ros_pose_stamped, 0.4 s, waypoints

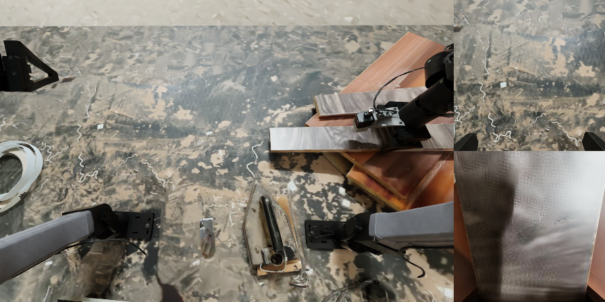R 263 -414 74, -15 4 -99, 99 -1 -15, 76. L 266 359 307, 48 0 -88, 2 -100 1, 92. Camera 61 -12 566, 29 4 -96, 4 -100 -3
right_pose: {position: {x: 0.2626, y: -0.4139, z: 0.0742}, orientation: {x: -0.708, y: -0.702, z: 0.041, w: 0.067}}
right_gripper: {position: 0.0757}
left_pose: {position: {x: 0.2657, y: 0.3588, z: 0.3071}, orientation: {x: 0.968, y: 0.012, z: 0.249, w: 0.004}}
left_gripper: {position: 0.0920}

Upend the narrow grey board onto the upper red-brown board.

right_pose: {position: {x: 0.2588, y: -0.4139, z: 0.0766}, orientation: {x: -0.708, y: -0.701, z: 0.051, w: 0.068}}
right_gripper: {position: 0.0345}
left_pose: {position: {x: 0.2656, y: 0.3587, z: 0.3072}, orientation: {x: 0.968, y: 0.012, z: 0.249, w: 0.004}}
